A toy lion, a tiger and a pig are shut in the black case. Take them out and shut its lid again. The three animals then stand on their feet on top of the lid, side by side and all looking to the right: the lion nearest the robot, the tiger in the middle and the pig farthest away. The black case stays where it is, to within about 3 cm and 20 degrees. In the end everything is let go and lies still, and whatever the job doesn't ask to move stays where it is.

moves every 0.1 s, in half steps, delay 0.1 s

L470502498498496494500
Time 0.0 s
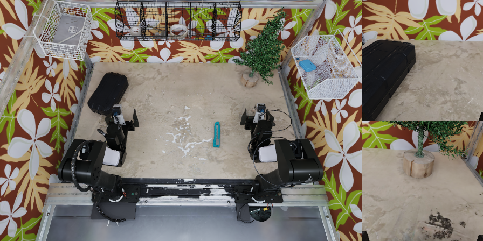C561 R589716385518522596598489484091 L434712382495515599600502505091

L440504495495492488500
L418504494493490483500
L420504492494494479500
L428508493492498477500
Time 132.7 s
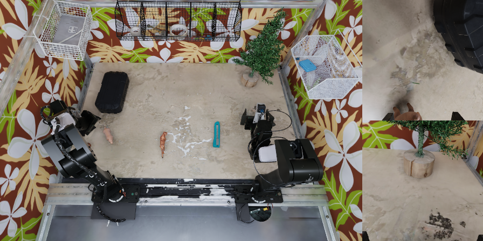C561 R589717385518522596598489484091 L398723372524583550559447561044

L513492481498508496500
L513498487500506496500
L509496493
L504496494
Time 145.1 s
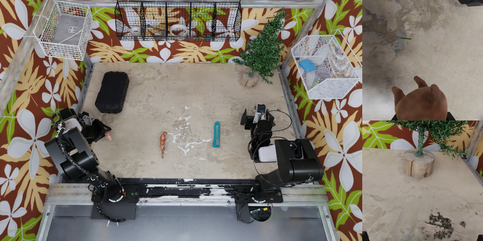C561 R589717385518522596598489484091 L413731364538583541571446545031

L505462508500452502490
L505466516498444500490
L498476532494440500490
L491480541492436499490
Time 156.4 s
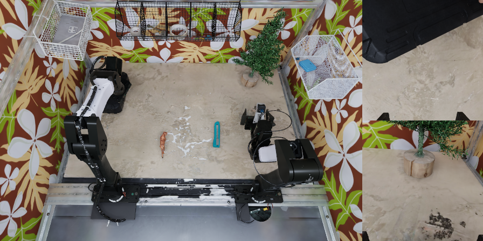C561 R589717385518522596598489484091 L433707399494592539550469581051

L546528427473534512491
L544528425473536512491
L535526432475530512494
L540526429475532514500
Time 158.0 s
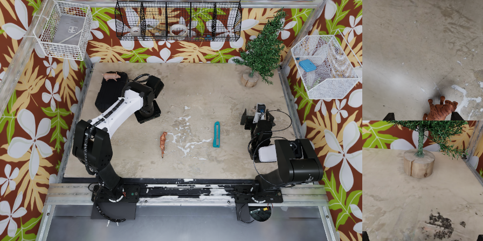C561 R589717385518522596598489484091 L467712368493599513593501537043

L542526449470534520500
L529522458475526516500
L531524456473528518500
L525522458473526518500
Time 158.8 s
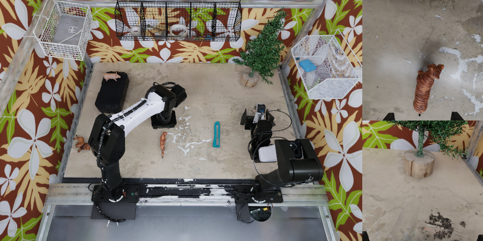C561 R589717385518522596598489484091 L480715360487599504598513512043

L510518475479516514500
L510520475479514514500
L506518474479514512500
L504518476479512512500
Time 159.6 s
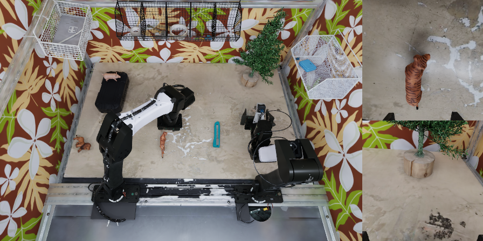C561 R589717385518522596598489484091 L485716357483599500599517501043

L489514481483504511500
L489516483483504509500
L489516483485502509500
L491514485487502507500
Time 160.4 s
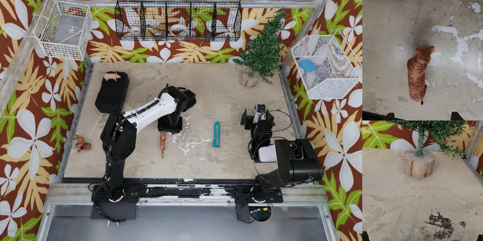C561 R589717385518522596598489484091 L484718355478597494598521498043

hold
L492524495491498509500
L483548489481498519500
L477566484479498518500
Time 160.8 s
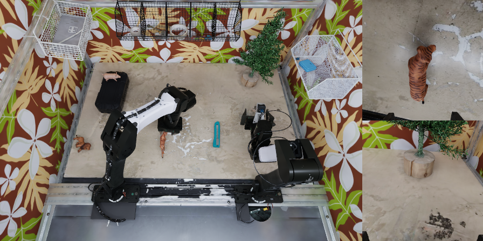C561 R589717385518522596598489484091 L484719355477597492597523497043

L475566484483498515500
L475548486489498509500
L481542492
L484540497
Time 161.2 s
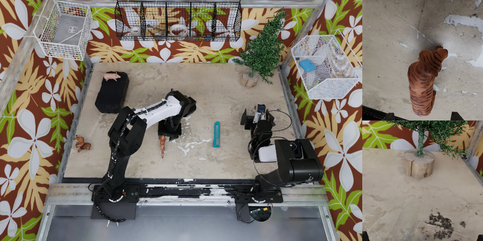C561 R589717385518522596598489484091 L480728352468593483595531495043

L486540499
L490534501
L492530503
L490528501
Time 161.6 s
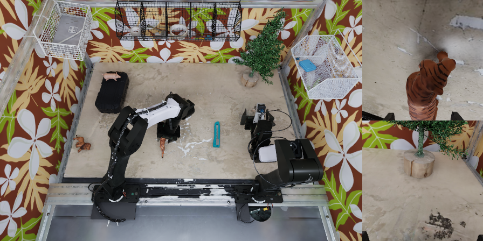C561 R589717385518522596598489484091 L479732351468593482595531495043

L488530499
L486530499
L490524499
L492518501
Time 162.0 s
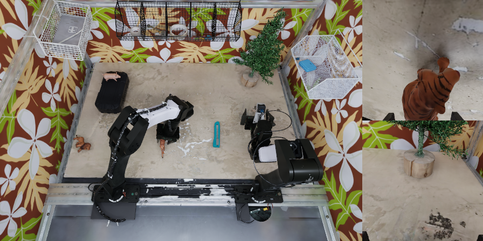C561 R589717385518522596598489484091 L478735350468593482595531495043

L494512504
L492512501
L492510499
L490510499
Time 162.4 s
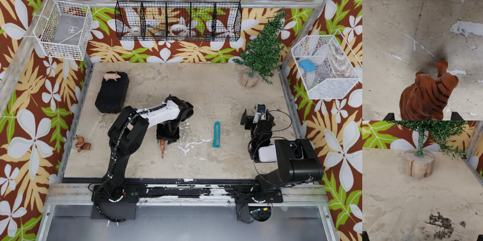C561 R589717385518522596598489484091 L478736351469593483595531495043

L492508499
L496506502
hold
hold
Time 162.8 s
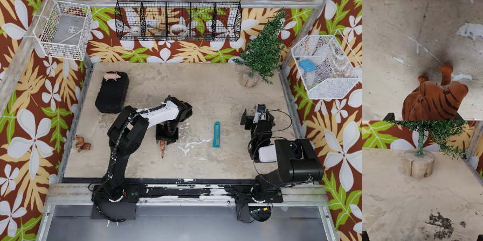C561 R589717385518522596598489484091 L478737351469593482595531496043

hold
hold
L498500500500500502471
L498500500500500502471
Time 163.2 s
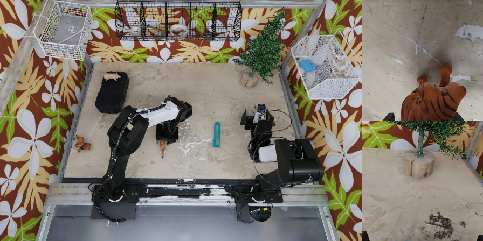C561 R589717385518522596598489484091 L478737351469593482595531496030

L498500500500500502485
L498500500500500500490
L498500500500500500490
L498500500500500500490
L498490500
L498480500
L498462500
L498444500
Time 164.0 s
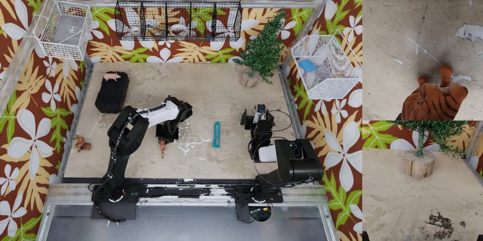C561 R589717385518522596598489484091 L477737351468593482595531496025

L500446502
L502456502
L498466500
L500470500
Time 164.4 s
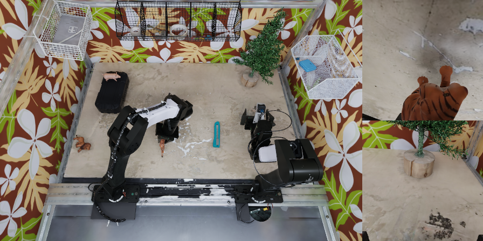C561 R589717385518522596598489484091 L477734350467592481594532495025

L502470502
L502470502
L504474504504500496490
L502480502
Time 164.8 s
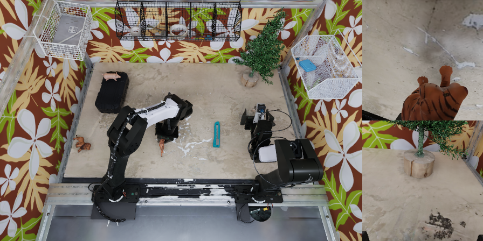C561 R589717385518522596598489484091 L477731351468593481595532496025

L502490502
hold
hold
hold
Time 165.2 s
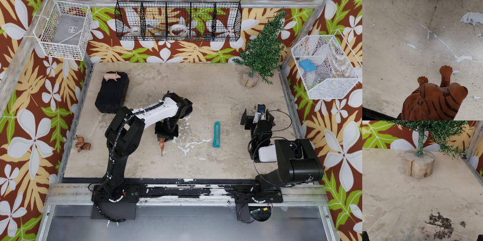C561 R589717385518522596598489484091 L477729351469593482595531496025

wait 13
L474482528500516500490
L448458556500532500490
L432448571500542502490
L427444567500546502490
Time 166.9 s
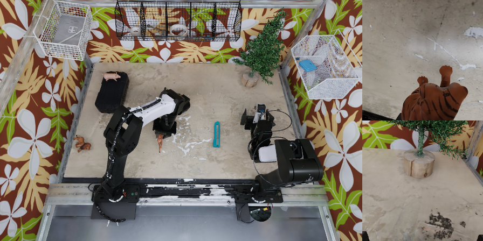C561 R589717385518522596598489484091 L472726358468594486595530489025

L436450551498546504490
L438450547498546502490
L440448554500546500490
L444450552500544500490
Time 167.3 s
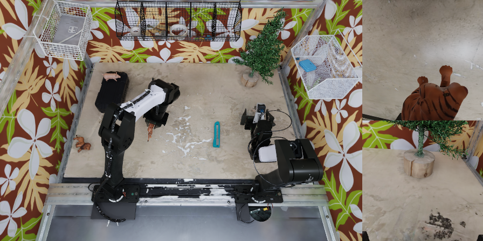C561 R589717385518522596598489484091 L463721368465593490590531470025

L444450554502546500490
L444454556502548500490
L446456552502544500490
L445458560502544498490
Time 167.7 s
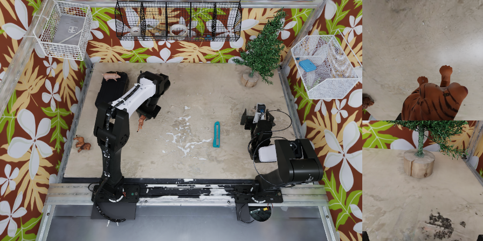C561 R589717385518522596598489484091 L453717376464593496583530453025

L447458566504546498490
L453464563504544498490
L451470564506544498490
L451476568504546498490
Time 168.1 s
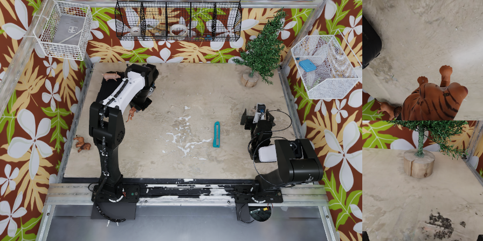C561 R589717385518522596598489484091 L444712384465593502574529439025

L457480567504544498490
L454482575506544498490
L454492577504548498490
L458500571502544498490
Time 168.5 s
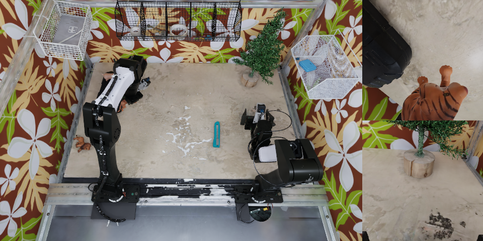C561 R589717385518522596598489484091 L435708393466594509561529427025

L456502575502544498490
L458500579504546496490
L466500576504544496490
L462504577504546494490
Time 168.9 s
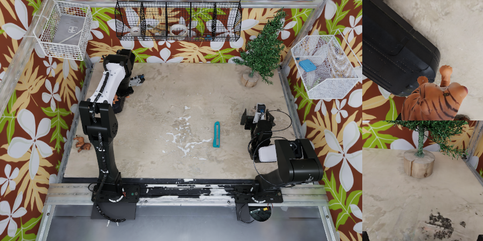C561 R589717385518522596598489484091 L425707402467594514547528416025

L462506581504548494490
L468506576504544494490
L464508579504544494490
L462510579504546494490
